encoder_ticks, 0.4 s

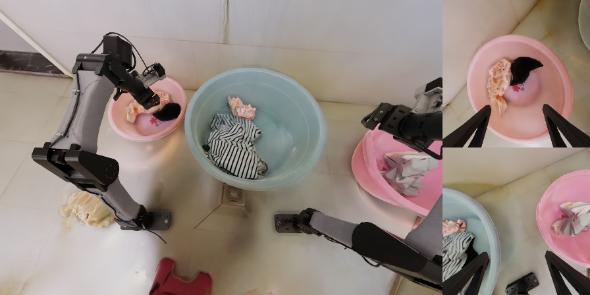R joints -27 82 107 -84 -1 3, 276 -454 339, 47 -21 -86, -48 -87 -5, 91. L joints -3 115 123 -71 2 46, 475 296 233, 42 -4 -90, -69 -66 -30, 84. Camera 56 -3 728, 37 2 -93, 2 -100 -1
1743,2976,3269,1092,2041,2086,91,2019,3358,3443,1236,2067,2567,84

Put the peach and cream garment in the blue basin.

1799,2925,3285,1120,2062,2052,92,2085,3414,3493,1240,2064,2643,83
